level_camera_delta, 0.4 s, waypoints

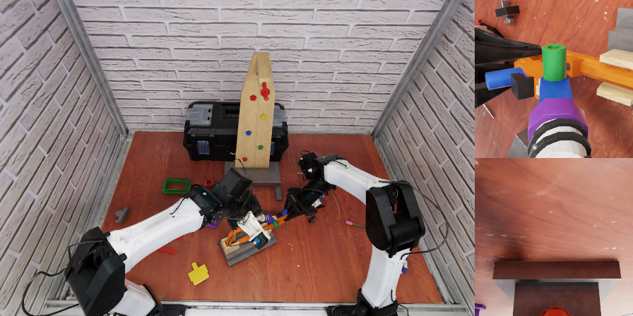R 175 813 407, -54 80 -27, 44 0 -90, 16. L 68 722 371, 59 76 27, -67 65 -35, 20. Camera 887, 1 78 63, 100 -1 0

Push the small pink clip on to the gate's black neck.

R502500502501500500484 L499500506502498501494
